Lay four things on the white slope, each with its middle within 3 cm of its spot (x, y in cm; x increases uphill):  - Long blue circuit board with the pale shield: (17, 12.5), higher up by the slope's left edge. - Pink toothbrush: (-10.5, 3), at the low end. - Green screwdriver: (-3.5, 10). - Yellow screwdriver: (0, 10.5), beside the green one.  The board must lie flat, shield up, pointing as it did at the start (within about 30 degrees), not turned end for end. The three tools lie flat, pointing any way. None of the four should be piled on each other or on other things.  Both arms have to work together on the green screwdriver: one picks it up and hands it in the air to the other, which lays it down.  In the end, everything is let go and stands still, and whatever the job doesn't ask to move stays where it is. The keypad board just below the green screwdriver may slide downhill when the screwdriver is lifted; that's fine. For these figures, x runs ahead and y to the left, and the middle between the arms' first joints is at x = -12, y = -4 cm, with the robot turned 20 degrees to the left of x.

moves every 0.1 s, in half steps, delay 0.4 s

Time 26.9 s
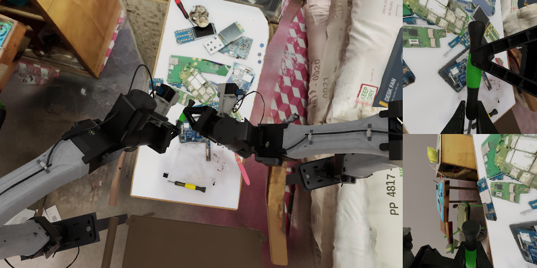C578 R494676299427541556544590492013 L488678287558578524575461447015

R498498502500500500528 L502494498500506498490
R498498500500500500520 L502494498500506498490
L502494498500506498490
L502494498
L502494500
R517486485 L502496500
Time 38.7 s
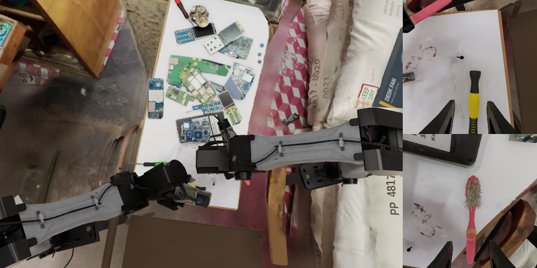C578 R531704271511598514591484537044 L497707252556583504476521405040

R503514507 L482532497499502506500
R503508505 L478526496497502506500
R502504502 L479522494499502506500
L481518494
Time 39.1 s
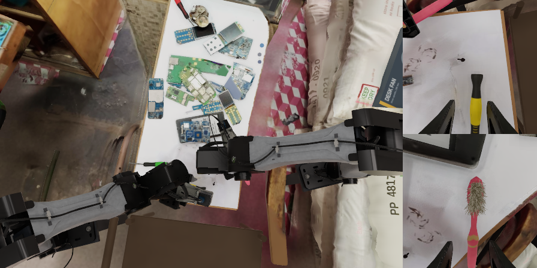C578 R531707271511598514592485537044 L499709252556582505476522406040

L481518494
L481518494
L480518496
L480518496
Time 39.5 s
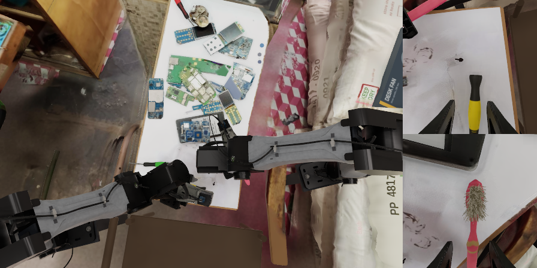C578 R531708271511598514592484536044 L499710252556583504475521405040

L480518496
L481518494
L481518494
L482514497
L486512497
L486512497
L486512497
L486512497
L486512497
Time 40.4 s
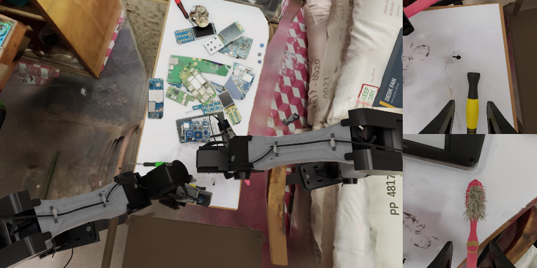C578 R531708271511598514592484536044 L498711252556583504475521405040

L488510498
L488510498
L490508500
L490508500
L490508500
L490508500
L492508500
L492506500
L492506500
L494504501
L494504501
L496504501
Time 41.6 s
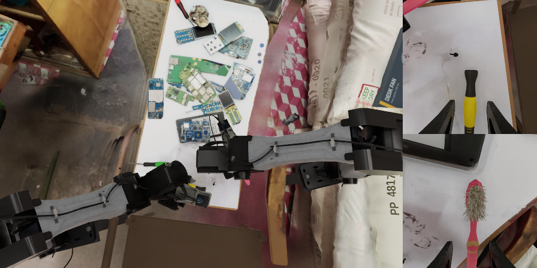C578 R531708271511598514592484537044 L497712251555583504475521406040

L496504501
R502502502498502500460 L496504501500500500460
R502502502498502500460 L496504501500500500460
R504502501498500498481 L494504501500500502486
R504500501500500498490 L494504501500500502489
R504500501500500498490 L494504501500500502489
R504500501500500498490 L494504501500500502489
